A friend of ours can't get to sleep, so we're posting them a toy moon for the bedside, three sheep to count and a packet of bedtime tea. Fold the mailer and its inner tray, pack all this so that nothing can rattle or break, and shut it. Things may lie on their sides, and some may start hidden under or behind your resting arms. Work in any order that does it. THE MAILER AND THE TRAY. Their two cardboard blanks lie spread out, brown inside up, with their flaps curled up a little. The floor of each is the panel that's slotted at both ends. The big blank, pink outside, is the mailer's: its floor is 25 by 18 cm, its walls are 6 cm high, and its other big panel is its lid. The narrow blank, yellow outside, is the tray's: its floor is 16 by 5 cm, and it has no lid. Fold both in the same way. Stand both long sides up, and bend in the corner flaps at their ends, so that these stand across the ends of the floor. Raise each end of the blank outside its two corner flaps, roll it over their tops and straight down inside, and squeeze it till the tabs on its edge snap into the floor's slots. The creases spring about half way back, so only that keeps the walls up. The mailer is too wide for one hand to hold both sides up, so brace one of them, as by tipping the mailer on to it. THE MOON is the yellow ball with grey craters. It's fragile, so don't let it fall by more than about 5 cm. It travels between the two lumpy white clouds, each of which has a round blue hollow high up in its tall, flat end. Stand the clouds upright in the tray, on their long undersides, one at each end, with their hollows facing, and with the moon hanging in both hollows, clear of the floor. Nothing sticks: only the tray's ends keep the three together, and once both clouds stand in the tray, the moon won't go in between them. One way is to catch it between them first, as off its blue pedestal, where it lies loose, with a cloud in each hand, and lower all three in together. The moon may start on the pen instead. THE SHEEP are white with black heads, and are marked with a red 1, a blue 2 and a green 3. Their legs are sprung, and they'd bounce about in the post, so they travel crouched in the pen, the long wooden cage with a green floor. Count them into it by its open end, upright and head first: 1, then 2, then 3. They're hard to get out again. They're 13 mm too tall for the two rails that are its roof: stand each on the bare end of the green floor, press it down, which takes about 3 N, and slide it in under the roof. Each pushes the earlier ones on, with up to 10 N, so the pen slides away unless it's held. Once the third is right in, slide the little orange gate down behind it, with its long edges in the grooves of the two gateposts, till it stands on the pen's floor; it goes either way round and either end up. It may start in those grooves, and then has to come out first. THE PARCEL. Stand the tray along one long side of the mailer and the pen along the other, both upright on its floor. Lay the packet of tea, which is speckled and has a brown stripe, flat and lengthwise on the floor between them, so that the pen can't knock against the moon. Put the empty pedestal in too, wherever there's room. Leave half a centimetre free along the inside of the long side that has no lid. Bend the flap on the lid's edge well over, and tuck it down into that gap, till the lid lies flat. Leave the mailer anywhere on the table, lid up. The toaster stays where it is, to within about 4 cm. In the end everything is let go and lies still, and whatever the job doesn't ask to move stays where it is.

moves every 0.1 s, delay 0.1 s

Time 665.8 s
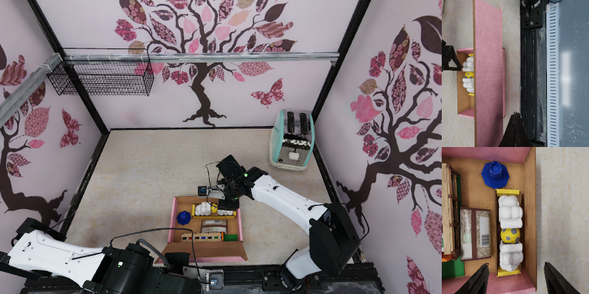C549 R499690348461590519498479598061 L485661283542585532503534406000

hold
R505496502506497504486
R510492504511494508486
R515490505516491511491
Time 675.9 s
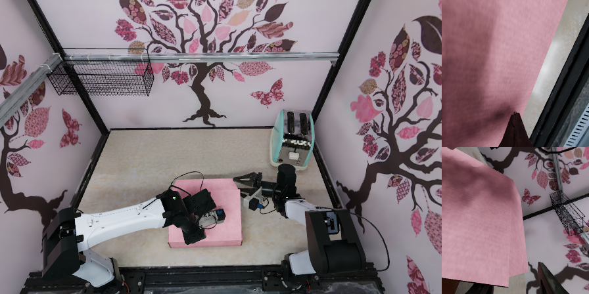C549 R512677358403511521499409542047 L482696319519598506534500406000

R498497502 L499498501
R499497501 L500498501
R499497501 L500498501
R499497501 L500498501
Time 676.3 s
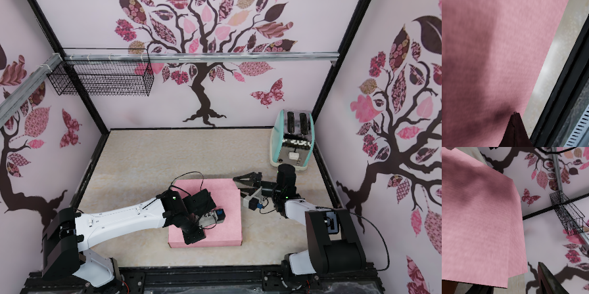C549 R512677358403511521499409542047 L481696319519598506534500406000

R499497501 L500498501
R499497501 L500498501
R499498501 L500498501
R500498501 L500498501
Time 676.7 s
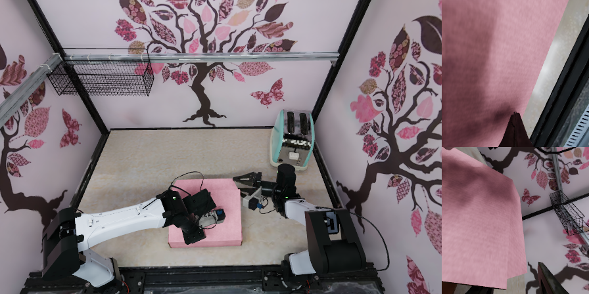C549 R512677358403511521499409542047 L481696319519598507534500406000

L500498501
L500498501
hold
hold
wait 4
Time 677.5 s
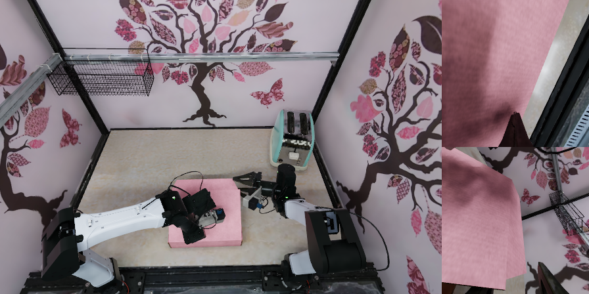C549 R512677358403511521499409541047 L481696319519598507534500406000

R500500499501499500460 L500501501
R500500498503499501460 L500502502
R500501496503499501466 L500503503
R500503494503499500485 L500505503
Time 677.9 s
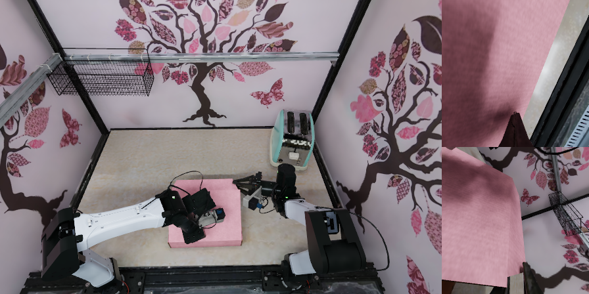C549 R512677358403510521499408539003 L481696320520598507534500406000

R500503495 L500505502
R500503495 L499505500
R500504495 L499505499
R500503495 L499504499
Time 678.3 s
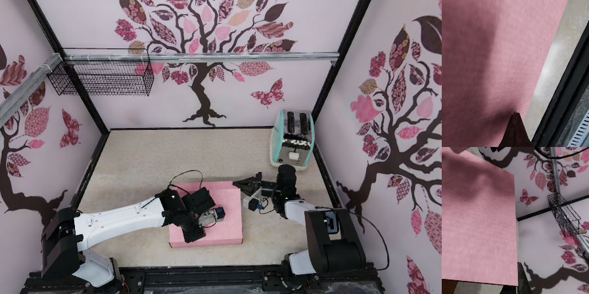C549 R512677358403510521499407538003 L482696321520598508534500406000

R500503496 L499504499
R500504496 L499504499
R500503495 L499504499
R500503495 L499504499
R500504495 L499504499
R500504496 L499504499
R500503495 L499504499
R500503495 L500503499
R500504495 L500502500
R500503496
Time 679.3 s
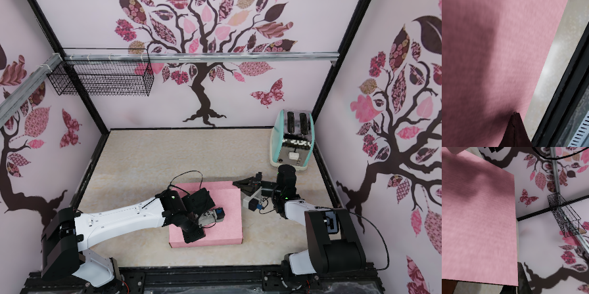C549 R512677358403510521499407538003 L481697321520598507534500406000

R500504496
R500503495
R500503495
R500504495
R500504495
R500503495
R500504495
R500503496
R500504495
R500504495
R500504495
R500503496
R500506496493499500498 L500501499499500501500
R500509496485499500498 L499503499
R500511497478499500498 L498504499
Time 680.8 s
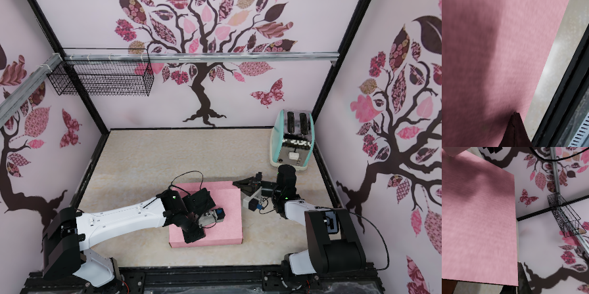C549 R512677358403510521499408540003 L481698320519598507534500406000

R500512497473499500498 L497503499499500501500
R500512497471499500498 L497504499
R500512497469499500498 L497504499499501502500
R500512497468499500498 L497505498
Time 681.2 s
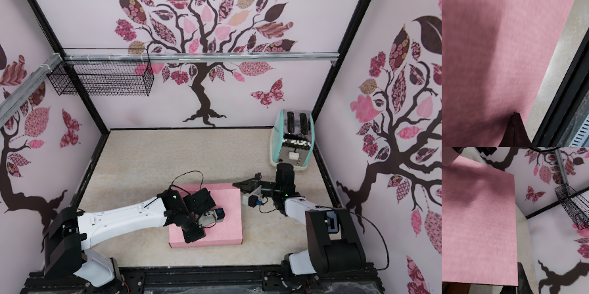C549 R512680358403516519498420560003 L481698321518598507534500406000

R500513497467499500498 L497505498
R500512497468499501498 L496505498
R500510496468499501498 L496505498498500502500
R500509495468499501498 L497504499
